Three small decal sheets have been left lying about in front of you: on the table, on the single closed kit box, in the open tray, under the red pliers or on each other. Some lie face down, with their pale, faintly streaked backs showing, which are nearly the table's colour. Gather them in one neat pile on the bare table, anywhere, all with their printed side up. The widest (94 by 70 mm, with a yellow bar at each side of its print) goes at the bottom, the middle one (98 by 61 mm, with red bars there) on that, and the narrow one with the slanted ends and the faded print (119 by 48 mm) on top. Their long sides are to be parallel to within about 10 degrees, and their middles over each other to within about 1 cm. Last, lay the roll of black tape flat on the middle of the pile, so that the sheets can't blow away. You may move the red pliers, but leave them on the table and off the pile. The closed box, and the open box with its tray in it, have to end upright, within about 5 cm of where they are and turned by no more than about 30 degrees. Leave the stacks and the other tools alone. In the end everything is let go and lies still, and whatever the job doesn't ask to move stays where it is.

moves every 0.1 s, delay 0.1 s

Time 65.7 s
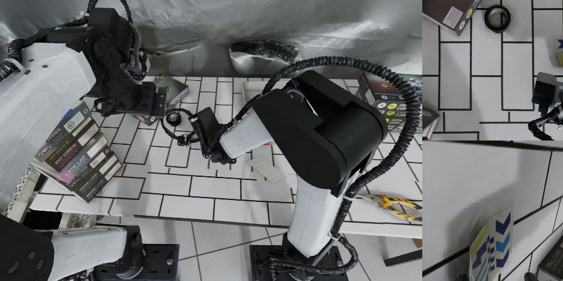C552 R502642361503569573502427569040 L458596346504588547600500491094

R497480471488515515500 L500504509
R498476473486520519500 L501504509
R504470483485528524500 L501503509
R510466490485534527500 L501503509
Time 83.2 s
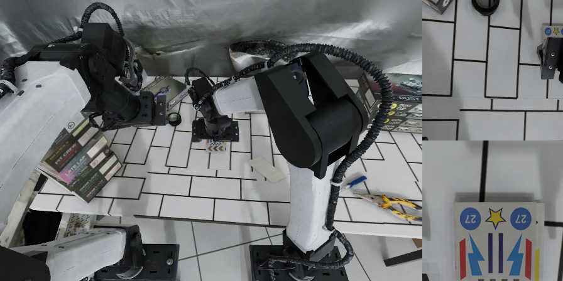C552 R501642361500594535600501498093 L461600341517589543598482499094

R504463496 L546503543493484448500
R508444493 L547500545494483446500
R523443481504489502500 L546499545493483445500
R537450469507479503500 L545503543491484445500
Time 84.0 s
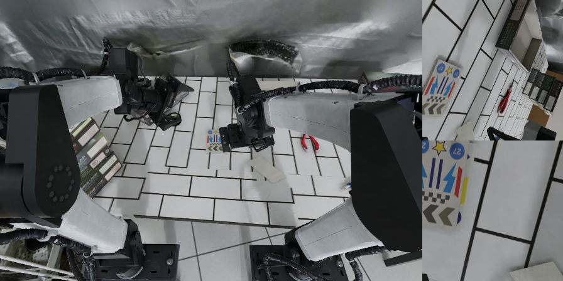C552 R523631344491593536598502519093 L482610367569554548537416541094

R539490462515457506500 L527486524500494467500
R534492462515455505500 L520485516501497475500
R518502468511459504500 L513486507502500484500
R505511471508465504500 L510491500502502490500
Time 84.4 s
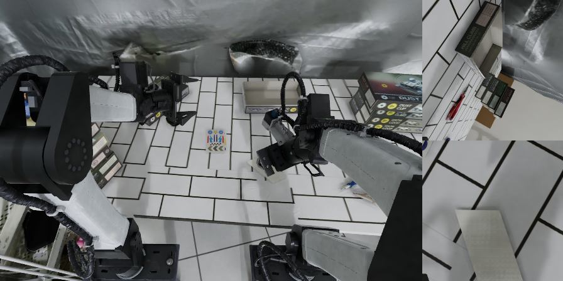C552 R543631333476588541589502546093 L488609376576534555506411546094

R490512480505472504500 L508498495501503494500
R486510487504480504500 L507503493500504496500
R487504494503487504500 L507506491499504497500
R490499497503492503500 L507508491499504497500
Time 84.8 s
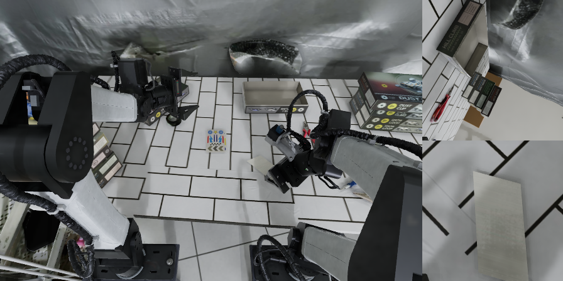C552 R545636327466586537576502565093 L489606378577528557501410544094

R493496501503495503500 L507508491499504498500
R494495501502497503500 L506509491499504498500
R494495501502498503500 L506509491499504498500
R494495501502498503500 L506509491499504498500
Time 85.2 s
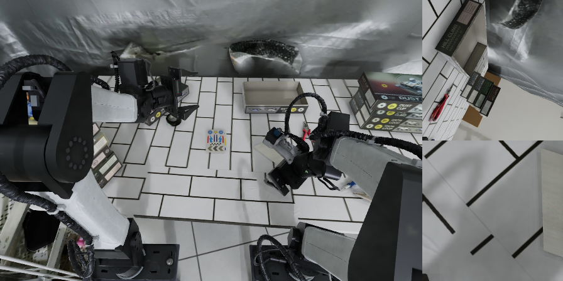C552 R544637326464586536573501569093 L489606378577528557500410544094

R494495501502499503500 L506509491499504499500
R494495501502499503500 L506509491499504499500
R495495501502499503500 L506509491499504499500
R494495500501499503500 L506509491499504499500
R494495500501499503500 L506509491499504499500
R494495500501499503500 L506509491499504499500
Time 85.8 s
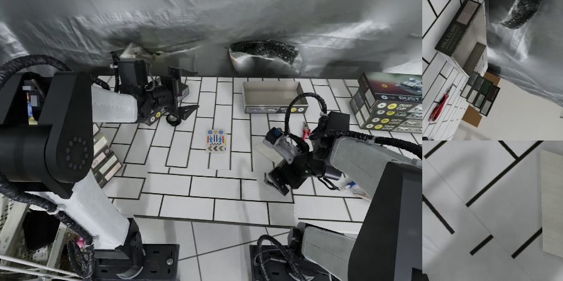C552 R544637326464586537573501569093 L489606378577528557500410544094

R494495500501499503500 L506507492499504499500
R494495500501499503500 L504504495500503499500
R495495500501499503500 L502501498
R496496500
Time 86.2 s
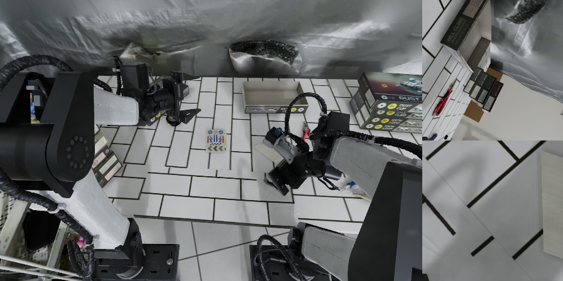C552 R543637326463586537573501569093 L490608376579528555500411545094

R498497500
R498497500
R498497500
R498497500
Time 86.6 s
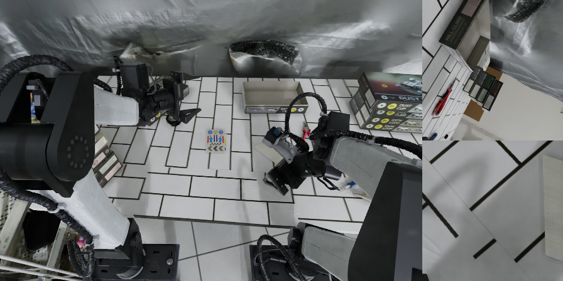C552 R543636326462585537572502569093 L490607376579527554500410544094

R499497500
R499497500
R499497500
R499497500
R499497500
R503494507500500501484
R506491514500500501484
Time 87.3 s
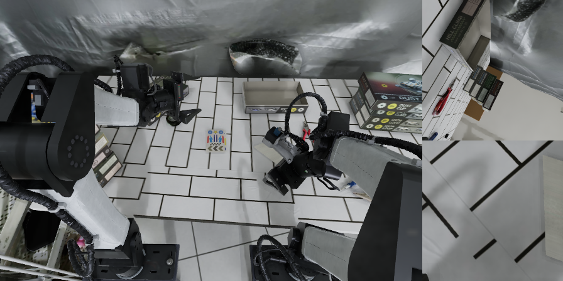C552 R543636326462585537572502569090 L490608375580527554500410544094

R514484531501500500491
R521479544
R520489540
R515502528
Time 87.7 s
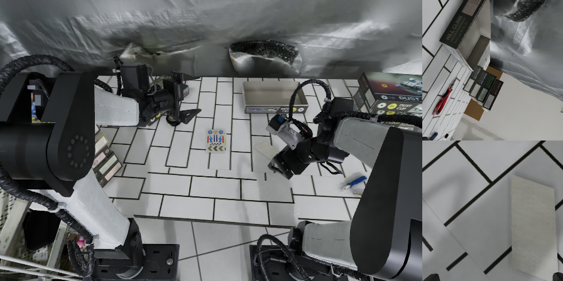C552 R547632336462584539572501569078 L490608375580527554500410544094

R507512511
R504512507
R504505508
R504503507
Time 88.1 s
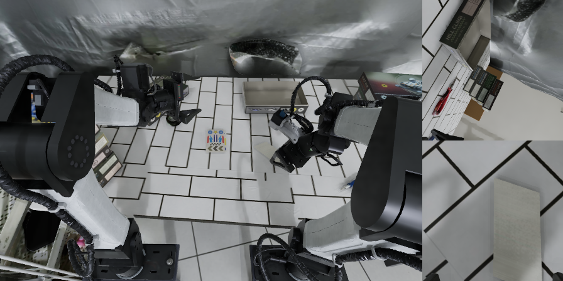C552 R549635340461585536572504569078 L490608375580527554500410544094

R503503504
R502504503
R502504502
R502504502
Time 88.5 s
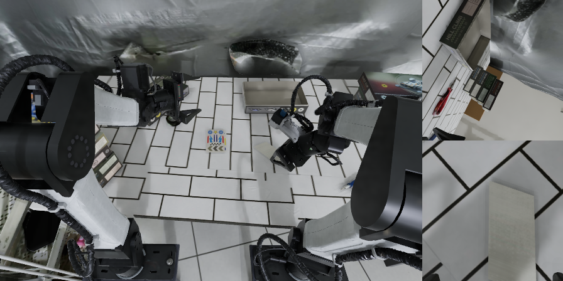C552 R549634341462585537572502569078 L490608375580527554500410544094

R502504502
R502504502
R502504502
R502504502
R502504502
R502503501
R502501501
hold
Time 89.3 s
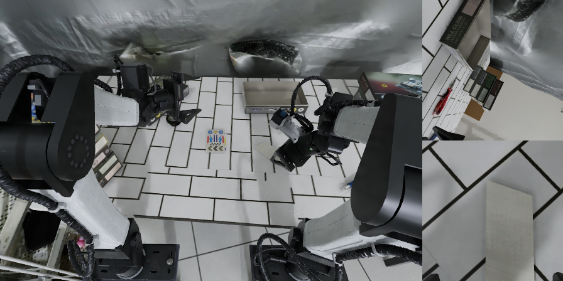C552 R549635341462585537572502569078 L490608375580527554500410544094

hold
hold
R500505501
R501508503
R501507503
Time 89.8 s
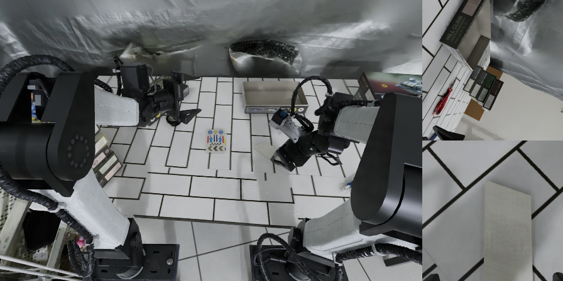C552 R550636341462584538572502569078 L490608375580527554500410544094

R501508503
R501509504501501500500
R500508503
R500509502
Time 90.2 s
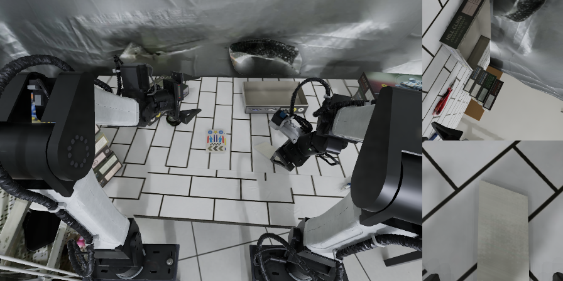C552 R550638343462584538572502569078 L490608375580527554500410544094

R501509504
R501510504
R500511503501501501500
R500511503
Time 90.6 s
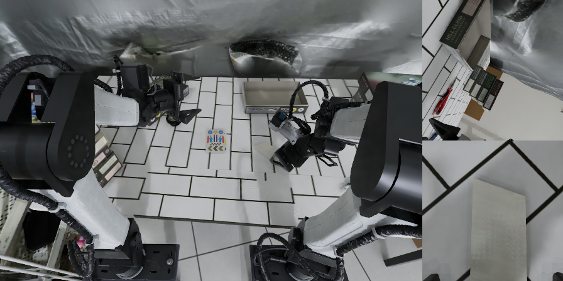C552 R550641344462584538572501569078 L490608375580527554500410544094

R500512504
R501509503
R501507502
R500507501
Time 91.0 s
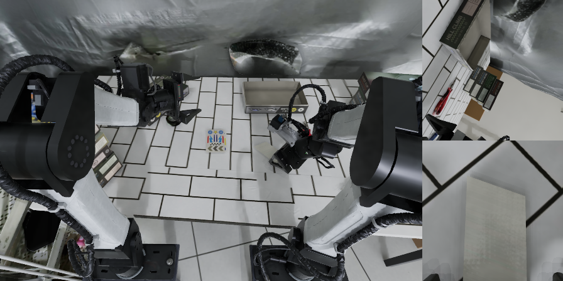C552 R551644345462584539572501569078 L490608375580527554500410544094

R499508498
R498508496498501501500
R498508494497501501500
R497509494496501501500
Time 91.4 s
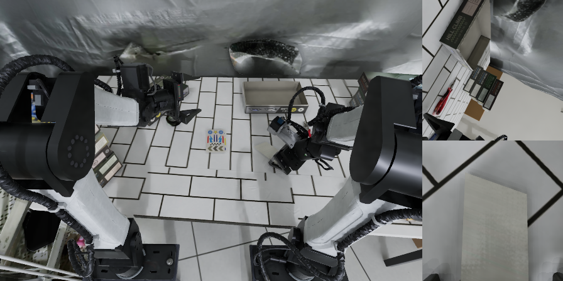C552 R551645345462584539572500569078 L490608375580527554500410544094

R497510492495501502500
R497513490494501502500
R497514488493501501500
R496517485492501501500
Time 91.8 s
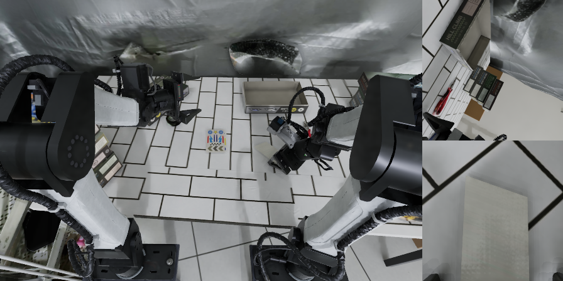C552 R550646345460583540572501570078 L490608375580527554500410544094

R496519482490501501500
R496521480489501501500
R496521479488501501500
R497521479488501500500
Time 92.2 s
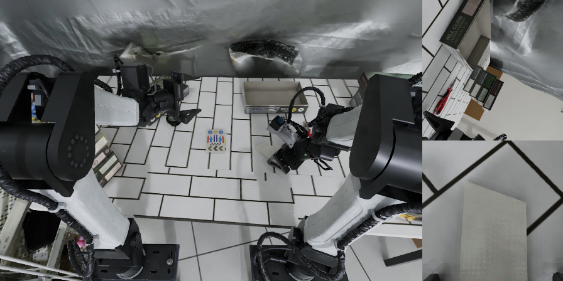C552 R550646346458581541571501570078 L490608375580527554500410544094

R497521478488502499500
R497521477488502499500
R498521477488502499500
R498521477487502499500
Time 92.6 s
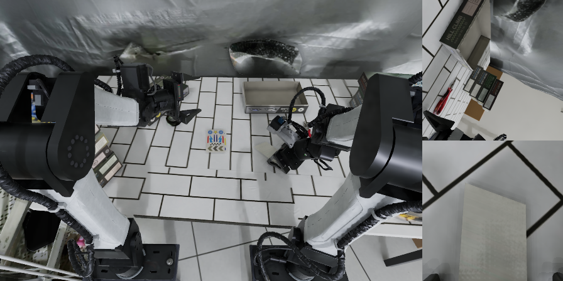C552 R550646346458581541571501570078 L490608375580527554500410544094

R498521477487502499500
R498521477487502499500
R499521477487502499500
R498521477487502499462
R498521477487502499462
R498521477487502498480
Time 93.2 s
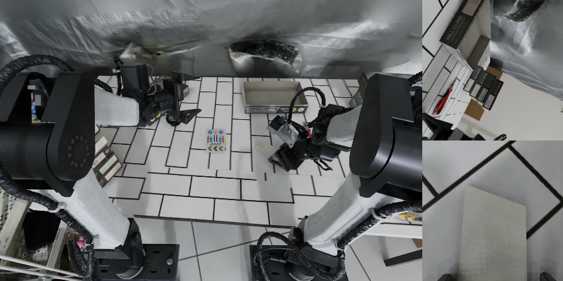C552 R549646347457580542571501571053 L490608375580527554500410544094

R499521476487502498494
R499521476487502498494
R499521476487503498494
R499521476487503498504
R499521476487503498500
R500521476487503498500
R499521476487503498500
R499521476487503498500
R499521476487502498500
R499521476487503498500
R499521476487503498500
R499515482488502497500
R500508488490503496500
R500487494491505498500
R500465500492508500500
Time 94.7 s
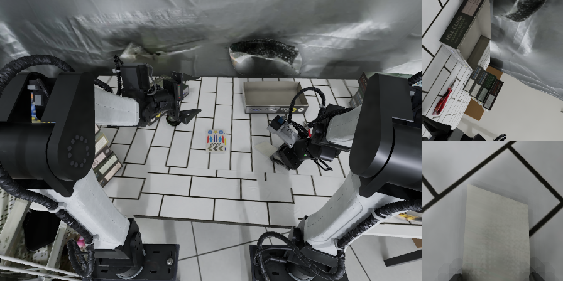C552 R549646347457580542571501570046 L490608375580527554500410544094

R491452504491515508500
R482443508491521516500
R469452509489528525500
R459461509486532533500
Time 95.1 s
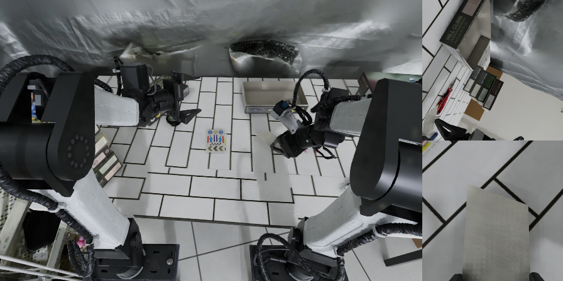C552 R547634350457579544579509561046 L490608375580527554500410544094

R454464512486535537500
R453464516488537539500
R454463521489538539500
R456462524489537539500
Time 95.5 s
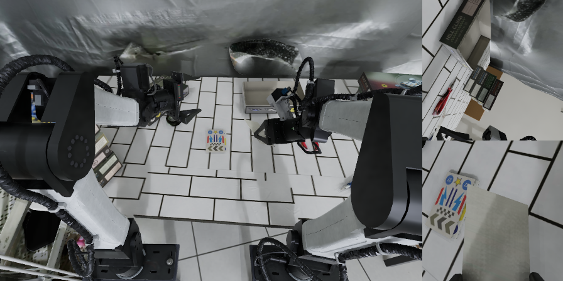C552 R534626352447570547585543532046 L490608375580527554500410544094

R459460527486532541500
R462459527483527543500
R463460526481523544500
R460460526479520545500
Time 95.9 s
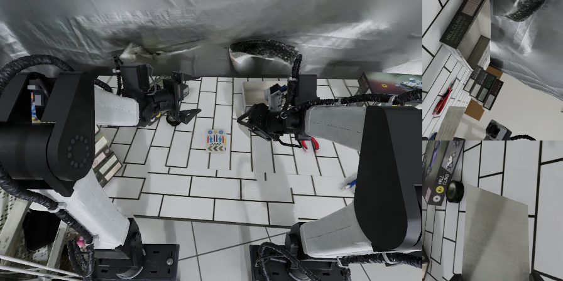C552 R521619357438558553567574498046 L490608375580527554500410544094

R459459528480517545500
R459456529481516545500
R464456528485515540500
R468458526488513536500
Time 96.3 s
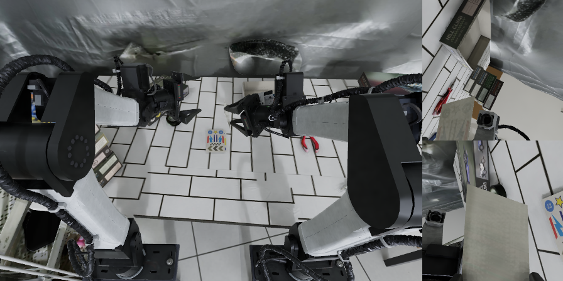C552 R510614362426544551530590467046 L490608375580527554500410544094

R477463521493510527500
R484469517496508521500
R490476512499505513500
R493481509501503508500
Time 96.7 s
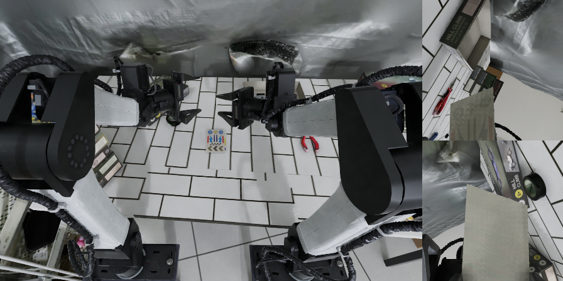C552 R504608367422531554504589455046 L490608375580527554500410544094

R495485507502502505500
R495487506503502503500
R495488506504501502500
R495489506504501502500
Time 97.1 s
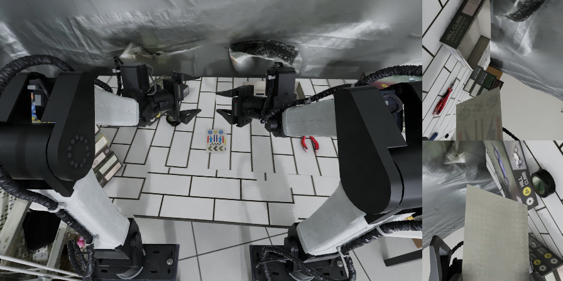C552 R504606367422529555500588453046 L490608375580527554500410544094

R496489506504501501500
R496489505504501501500
R496489505504501501500
R496489505504501501500
R496489505504501501500
R496489505504501501500
R496489505504501501500
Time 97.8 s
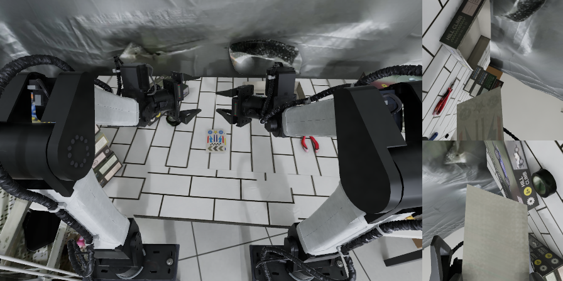C552 R503606367422529555500589453046 L490608375580527554500410544094

R497490505504501501500
R499491505503502501500
R500493505503502500500
R501495505
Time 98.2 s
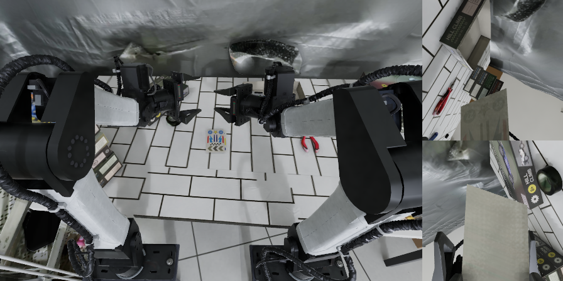C552 R502605367421527555499589455046 L490608375580527554500410544094

R501495505
R501496505
R501496505
R501496505
R502496505
R502496504
R502496505
R502496505
R502496505 L503500500
R502496505 L506501500
R502496505 L513502500
R501496504 L520503500
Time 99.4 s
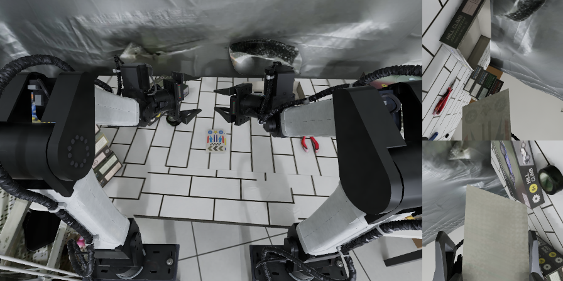C552 R502605368421526555499589455046 L491608375580527554501410544094

R501496504 L524504501
R501497503 L524503502
R500497502 L520501504501497500500
R500498502 L516500505501496500500
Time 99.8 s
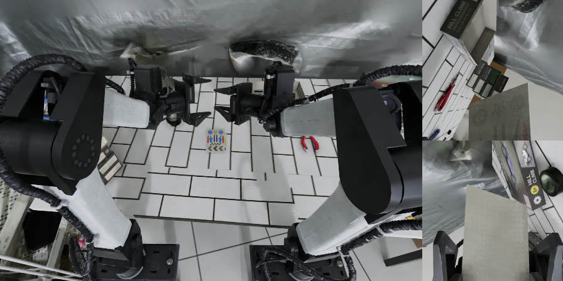C552 R502604368421526556499590456046 L499610374581528551502411545094

R500497502 L510499506502496499500
R500498502 L507498506502496499500
R500498501 L503498505502497499500
R500498501 L501497504502497500500
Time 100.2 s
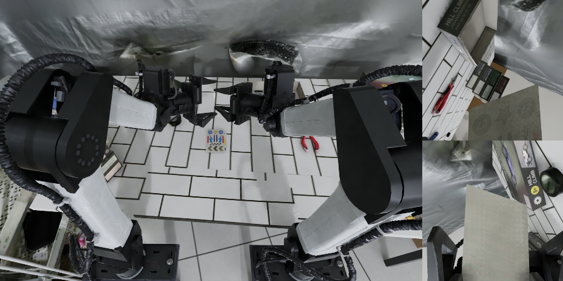C552 R502604368421526556499590456046 L503610374581528552502411545094

R500498501 L501497504
R500498501 L501497504
R500498501 L501497503
R500498501 L501497503
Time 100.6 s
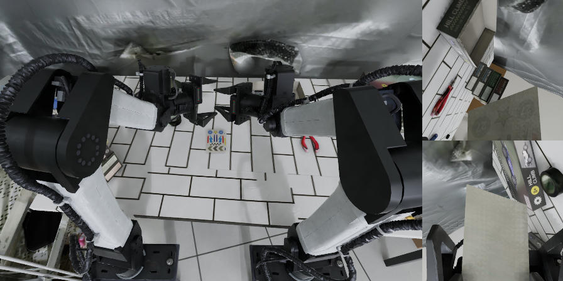C552 R502604368422526556499590456046 L503610374580528553502411545094

R500498501 L501497503
R500498501 L501497503
L501497503
L501497502
L501498502
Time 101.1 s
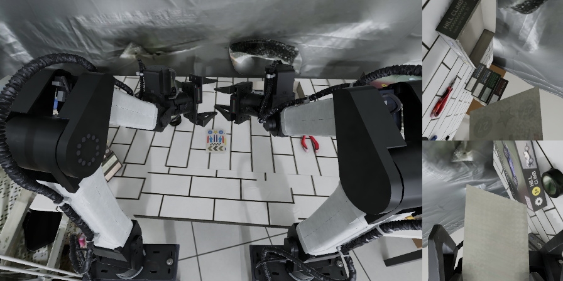C552 R502604368422526557498590456046 L503610375580528553502410545094

hold
hold
hold
hold
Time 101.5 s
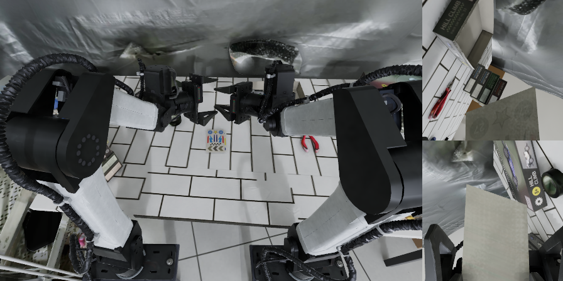C552 R502604368422526557498590456046 L503610375580527554501410544094

L500500500499500499460
L500500500499500500460
L500500500500500500465
L500500499500500500485
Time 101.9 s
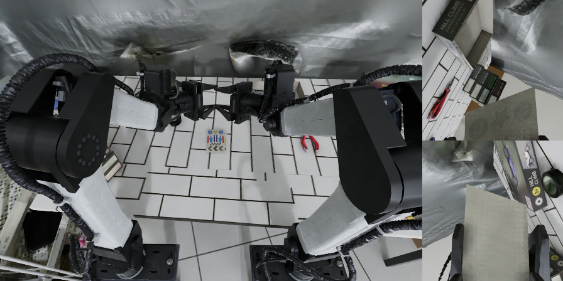C552 R502604368422526556498590456046 L503609375579527554501410544052

L500501499499501500492
L500502498499501500494
L500502498499501500494
L500502498499501500494
L500502498499501500504
L500502498
L500502498
L500502498
L500502498
L500502498
L500502498
L500502498
L500502498
L500502498
L501502498
R500500500500500500540 L501502498
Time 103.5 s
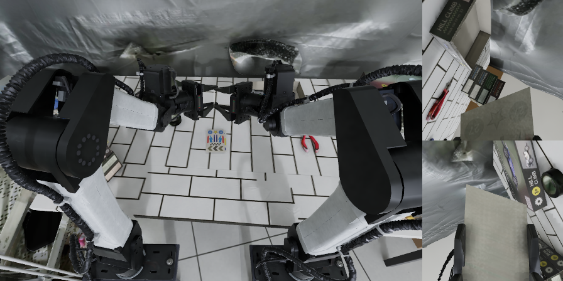C552 R502604368422526556498590456046 L503609376579526555500410543046

R500500500500500500540 L501502498
R500500500500500500532
R500500499499500500509
R500500499499500500505 L499499502
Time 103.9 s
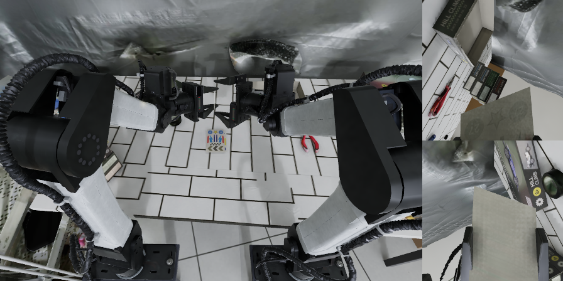C552 R502604369422526557498590457091 L503610375580527553501410544046

L499499502
L499499502
L500498502
R508501498 L500498502
R517500498 L499498503
R534499492500498493500 L493501500
R547498485501494487500 L488505497501499502500
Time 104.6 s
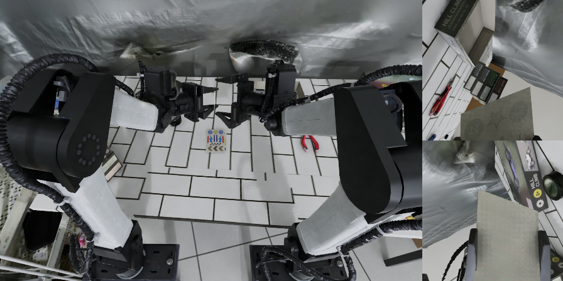C552 R505604369423526558498590457093 L503610374580527553501411545046

R544495477503488474500 L490508493505502514500
R535498470504483464500 L492508492509504526500
R528505463502479457500 L495505491513507537500
R530515456499479454500 L496496493518508543500
